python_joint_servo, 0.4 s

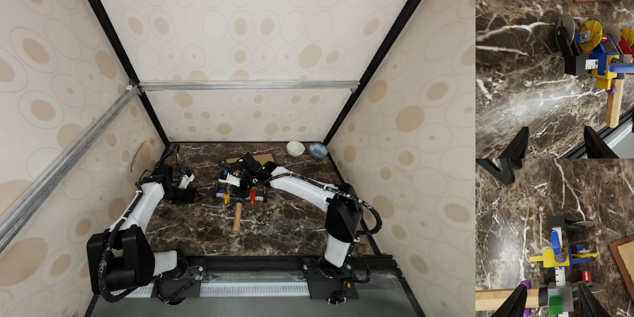R joints 47 110 90 -40 -18 -28, 288 83 148, 9 57 -82, 98 -17 -2, 50. L joints 9 79 54 -58 31 11, 255 258 125, 18 -49 -85, -12 -87 48, 56. Camera -55 64 799, 63 -1 -77, -1 -100 0
right.servo_j([0.824, 1.921, 1.578, -0.699, -0.322, -0.494])
right.gripper.move(0.050)
left.servo_j([0.149, 1.378, 0.942, -1.011, 0.539, 0.191])
left.gripper.move(0.056)

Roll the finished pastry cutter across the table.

right.servo_j([0.951, 1.763, 1.336, -0.472, -0.090, -0.186])
left.servo_j([0.038, 1.504, 1.123, -1.062, 0.688, 0.041])
